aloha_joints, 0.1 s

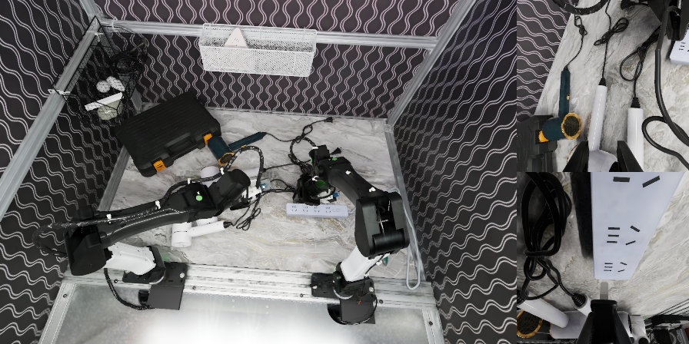R joints 17 96 62 -50 -26 105, 273 -146 83, -3 45 -89, -100 -6 0, 13. L joints -57 76 57 -25 -21 28, 253 23 203, 67 -36 -65, -74 -37 -56, 26. Camera -163 -30 988, 51 2 -86, 7 -100 1
[-0.999, 1.320, 0.995, -0.440, -0.374, 0.483, 0.28, 0.296, 1.670, 1.080, -0.876, -0.460, 1.828, 0.14]

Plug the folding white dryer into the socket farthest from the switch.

[-0.856, 1.251, 0.919, -0.469, -0.138, 0.367, 0.28, 0.298, 1.670, 1.062, -0.859, -0.461, 1.830, 0.00]
